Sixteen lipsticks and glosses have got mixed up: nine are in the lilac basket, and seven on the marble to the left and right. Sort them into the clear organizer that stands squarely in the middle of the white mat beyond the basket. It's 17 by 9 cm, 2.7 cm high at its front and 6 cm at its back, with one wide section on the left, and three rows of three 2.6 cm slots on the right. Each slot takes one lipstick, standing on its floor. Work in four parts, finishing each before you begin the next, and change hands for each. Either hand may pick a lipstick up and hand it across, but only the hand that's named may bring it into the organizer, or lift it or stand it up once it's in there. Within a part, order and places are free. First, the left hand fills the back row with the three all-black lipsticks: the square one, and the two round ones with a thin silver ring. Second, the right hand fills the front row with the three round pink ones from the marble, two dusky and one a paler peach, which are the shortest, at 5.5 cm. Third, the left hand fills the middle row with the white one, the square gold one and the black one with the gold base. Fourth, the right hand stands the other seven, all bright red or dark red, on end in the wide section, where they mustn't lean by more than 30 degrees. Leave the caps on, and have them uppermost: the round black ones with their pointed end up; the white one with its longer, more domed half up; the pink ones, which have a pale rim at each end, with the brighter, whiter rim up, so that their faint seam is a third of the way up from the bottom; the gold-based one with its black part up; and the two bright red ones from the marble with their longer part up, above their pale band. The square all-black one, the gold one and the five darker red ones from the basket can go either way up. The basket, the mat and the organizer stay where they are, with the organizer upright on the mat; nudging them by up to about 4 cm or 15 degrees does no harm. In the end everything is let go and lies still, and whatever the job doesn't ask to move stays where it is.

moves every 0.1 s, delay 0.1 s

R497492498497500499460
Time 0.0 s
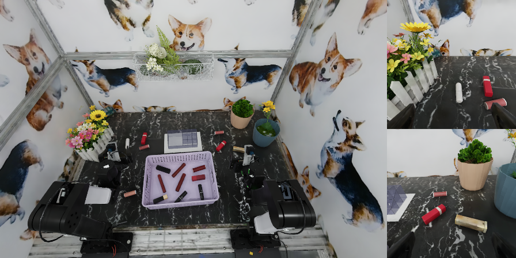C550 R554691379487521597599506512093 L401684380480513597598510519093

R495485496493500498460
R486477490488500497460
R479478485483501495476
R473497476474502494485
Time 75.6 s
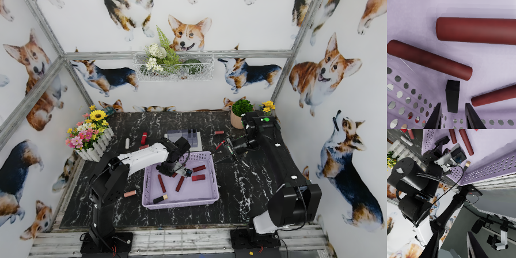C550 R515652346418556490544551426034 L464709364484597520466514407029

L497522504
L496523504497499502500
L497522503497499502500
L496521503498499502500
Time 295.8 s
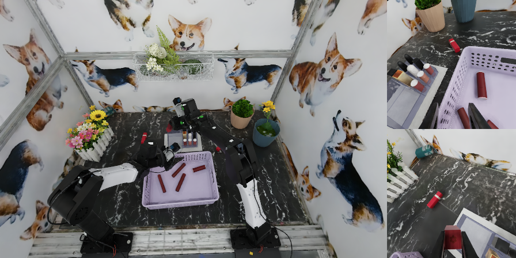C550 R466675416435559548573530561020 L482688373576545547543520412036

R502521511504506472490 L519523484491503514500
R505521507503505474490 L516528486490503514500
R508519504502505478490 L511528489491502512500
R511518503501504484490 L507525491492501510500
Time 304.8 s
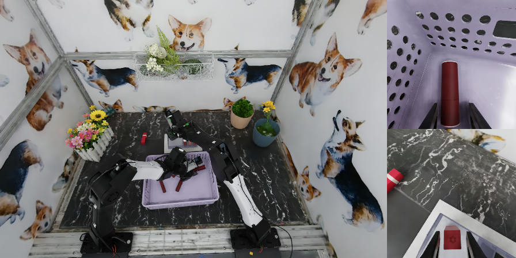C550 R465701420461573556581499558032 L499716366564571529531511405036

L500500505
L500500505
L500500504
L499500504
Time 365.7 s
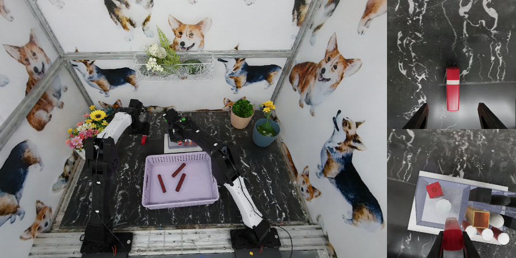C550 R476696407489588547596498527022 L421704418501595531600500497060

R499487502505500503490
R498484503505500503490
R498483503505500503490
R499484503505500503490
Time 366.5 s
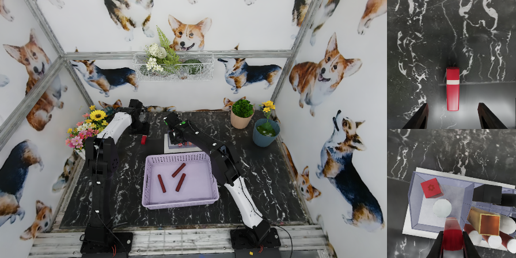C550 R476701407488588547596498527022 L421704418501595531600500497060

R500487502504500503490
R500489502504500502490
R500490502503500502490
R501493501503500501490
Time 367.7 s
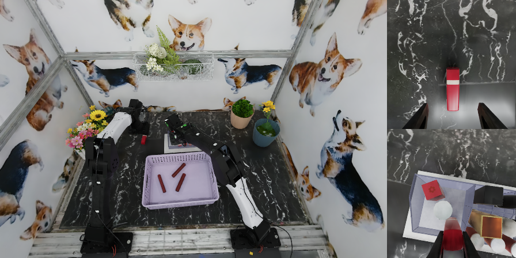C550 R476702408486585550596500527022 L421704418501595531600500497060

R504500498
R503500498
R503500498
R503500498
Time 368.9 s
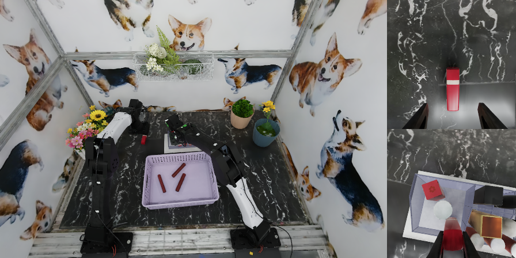C550 R476702408486585551596500527022 L421704418501595531600500497060

R502500499
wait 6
R500500500500500501514 L499504501
R500500500500500501509 L498507502
R499499501500500501506 L499514503
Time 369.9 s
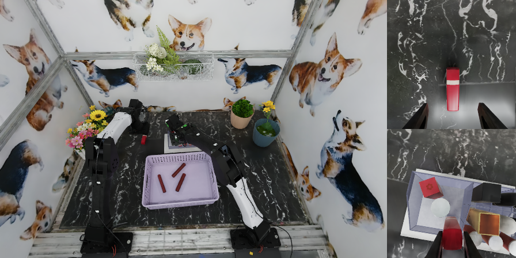C550 R477702407487585550596499527025 L421704418501595531600500497060

R496495504 L499521504
R496495504 L499527503
R496495504 L499533501497500501500
R496495504 L499535498495501501500
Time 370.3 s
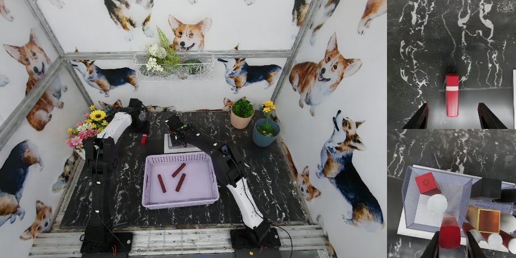C550 R477703406488586549596498527031 L422703421501594535600500497060

R496496504 L499538496494501501500
R496496503 L499538495494501501500
R496496503 L499536495494500501500
R495496503 L499535495494500501500
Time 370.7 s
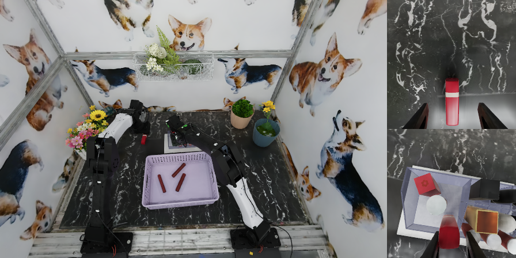C550 R478703407488586549596498527031 L422707422501593536600500497060

R496496502 L499535495494500501500
R497498502 L499535495494500501500
R498500500 L499534494495500501500
L499532493494500501500
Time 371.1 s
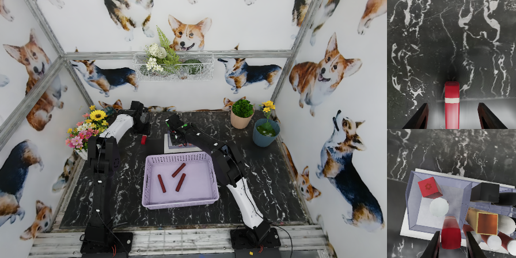C550 R477702407486586550596499527031 L422709423501593536600500497060

L499531493494500501500
L499527493495500500500
L499526494495500500500
L499526493494500501500
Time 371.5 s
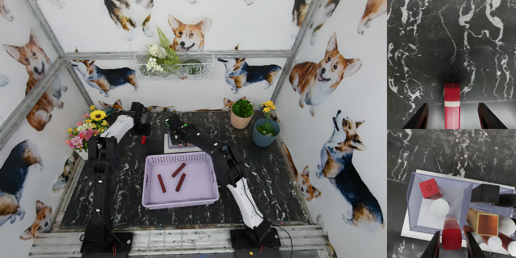C550 R477701407486585550596500527031 L422711423501593536600500497060

L499525493494500501500
L499523493495500501500
L499515494496500500500
L500505497
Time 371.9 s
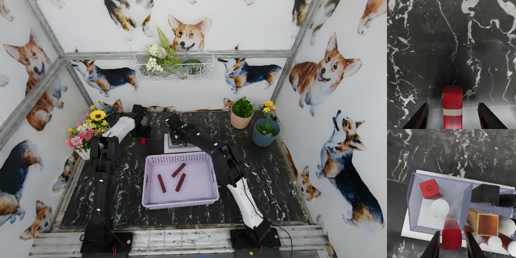C550 R477701407486585550596500527031 L421716421501595532600500497061

L500499500
hold
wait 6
L500499501500500500460
L500499501501500500460
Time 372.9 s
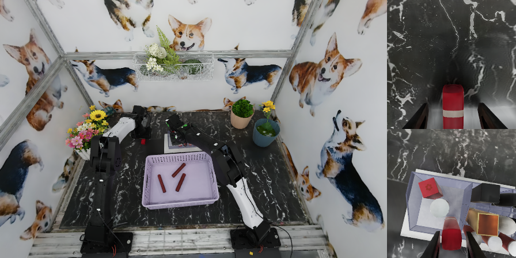C550 R477702407486585550596500527031 L421717421501595531600500497051

L500499501501500500471
L500500500500500500490
L500500500500500500491
L500500500500500500491
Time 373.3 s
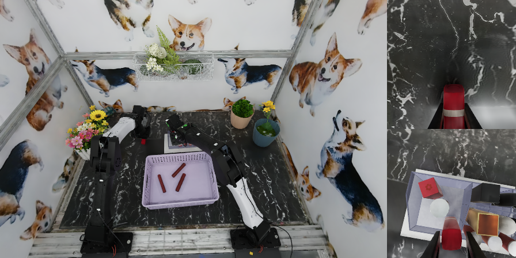C550 R477702407486585550596500527031 L421717421501595531600500497022

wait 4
R499498500 L501497499
R499497499 L502493499
R499494499 L502484497
R499491500 L501476495
R500486500 L505466486497498497490
R499480500 L510458478494495494490
R499481501 L511458480495495493490
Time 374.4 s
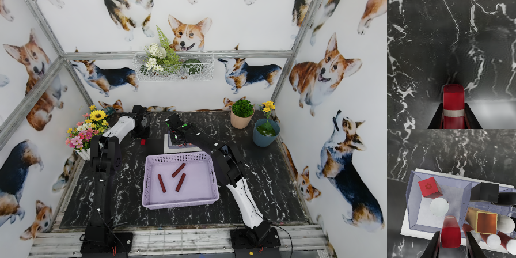C550 R477701407487586550596499527031 L421716418501596526600500497022

R499476499501499500500 L514453474493492491490
R500471497 L519451467490491489490
R497465485508496501514 L523452461488490487490
R494460474514492502514 L525453457487490487490
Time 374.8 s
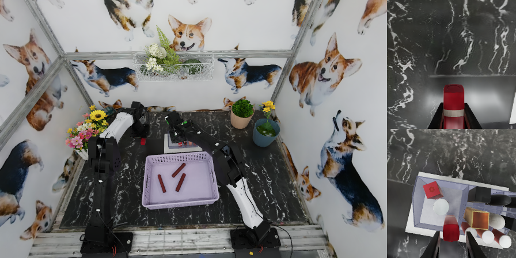C550 R477696407486585550596499527034 L424708412507598518600492505022

R492464473515491501507 L521460462489491489490
R484462476520490503500 L520462462489491489490
R483468479522490504500 L521463461488490489490
R489479480519492502500 L519465465489491490490
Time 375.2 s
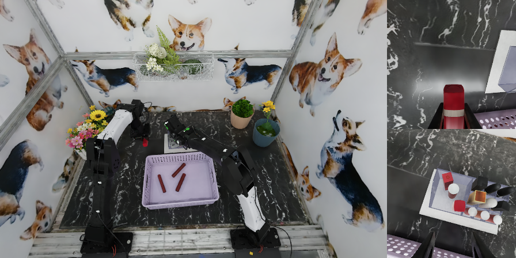C550 R476687395480579558593497536045 L430701403516599507598484514022

R487476479520492503500 L521464463489491490490
R484472478523491505500 L523463461489491489490
R487475479521493505500 L520465463490492490490
R485474476522492505500 L521466460489491489490
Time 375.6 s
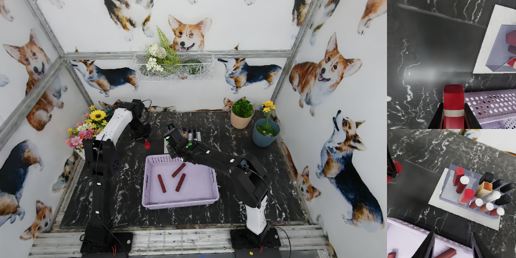C550 R474685384473570566589492545045 L435695395524597499595477523022

R483473476523492506500 L522469456487491489490
R487478478520493505500 L520474459487491490490
R486477475521493505500 L522474458486491489490
R486475474522492506500 L523474457486491489490
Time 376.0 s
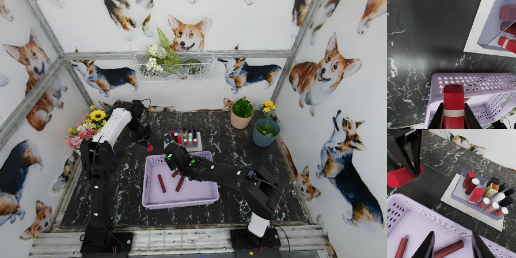C550 R471682373464558573584486552045 L441689386533594491590472533022

R488478475520493506500 L521476459487491490490
R487477473521493506500 L522476457487491489490
R487475474521494507500 L523477458487491489490
R488477474520494506500 L522478461488491490490
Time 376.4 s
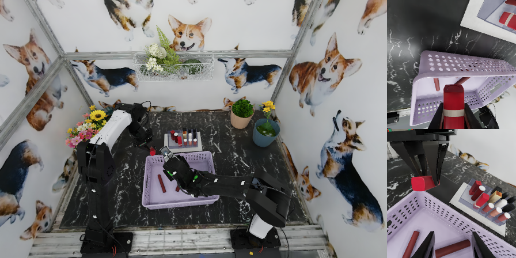C550 R468681362455545577578479558045 L446686376541589483585469543022

R489476477518495506500 L521482466490492490490
R491475483516496507500 L518485470491493491490
R493477486514497506500 L515487474492493492490
R495480488512498506500 L514487479494494493490
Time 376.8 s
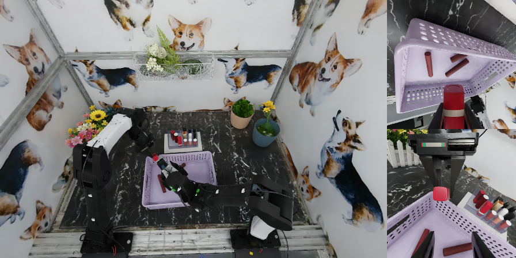C550 R465678353447532579574472561045 L451684367549584477580468551022

R496483492510499505500 L511488483496495494490
R497485493508499504500 L510489485496496495490
R497485494507499504500 L509490486496497495490
R496487492507499504500 L508491485496497495490
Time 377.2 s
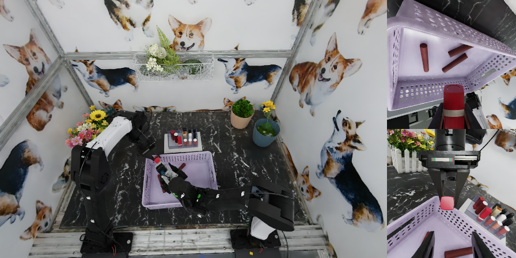C550 R464676350445526579573469561045 L453685364552582476577467555022

R496488491507499504500 L508492484496497495490
R496489491506499503500 L508491484496497495490
R497490494505499503500 L507490487497497496490
R498491497504500502500 L506489489498498496490
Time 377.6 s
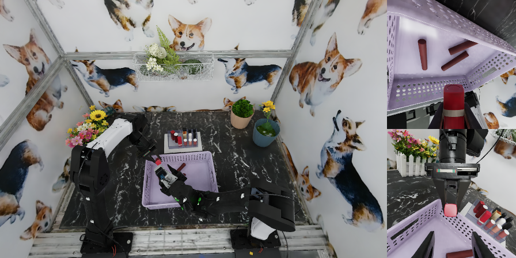C550 R463675347442521579572467561045 L455686362555580474575467558022

R499492499503501502500 L505488490499498497490
R499493499502501502500 L504487490499499497490
R499494499502501502500 L504487490499499497490
R499494500502500502500 L503488490498499497490
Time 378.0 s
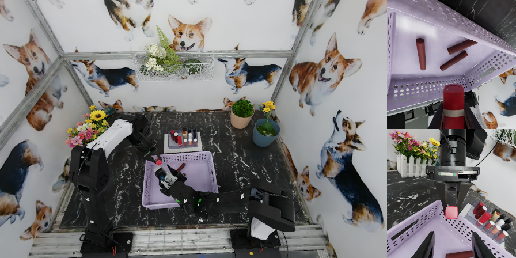C550 R463674347442519579572466561045 L455686362556579475574466558022

R499495500 L503490491
R499497500 L502493493
L501498494
L500500496
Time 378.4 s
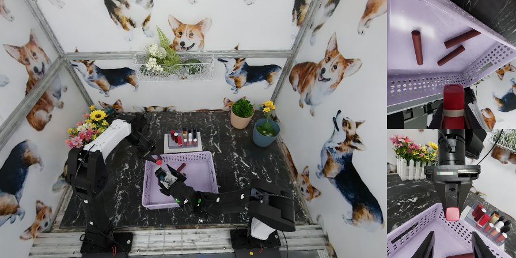C550 R463672347442517580572466560045 L456683360558578475573464559022

L499501498
hold
hold
hold
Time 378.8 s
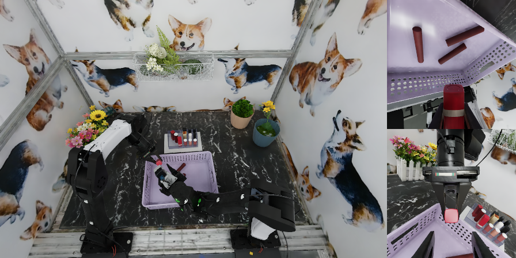C550 R463672347442517580573466560045 L456683359558577474573466560022

R499502503
R497503506
R494504510499501500500
R491505513
R488505515
R487503515
R488501511
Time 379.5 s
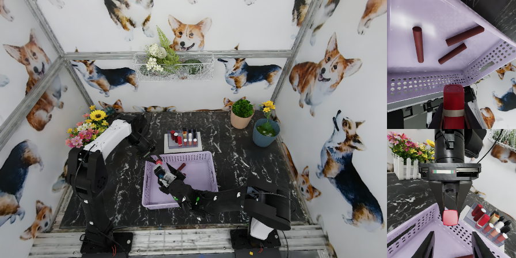C550 R462674349443518580573466559045 L456683359558577474573466560022

R489500509
R489501509
R490501509
R490501509
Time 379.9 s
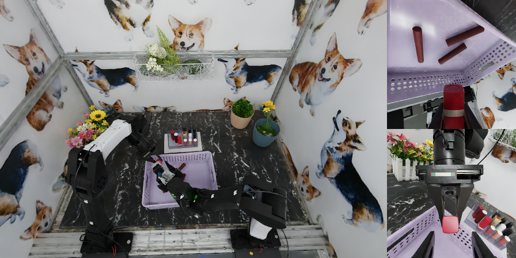C550 R460674351443518580573466559045 L456683359558577474573466560022

R490502509499498500500
R490501509
R490502508
R492503507
